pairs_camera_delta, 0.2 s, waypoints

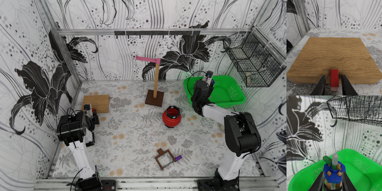R 383 -87 937, 57 -59 57, 82 44 -36, 31. L -329 107 1038, -6 -57 82, 100 -4 4, 25. Camera 919, 0 -63 -78

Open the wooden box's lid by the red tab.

R: rotation rx=+0.4 ry=+0.2 rz=+0.4 grip=+1 | L: position x=+0 y=+0 z=+0 rotation rx=+0.2 ry=+0.5 rz=+0.7 grip=-10
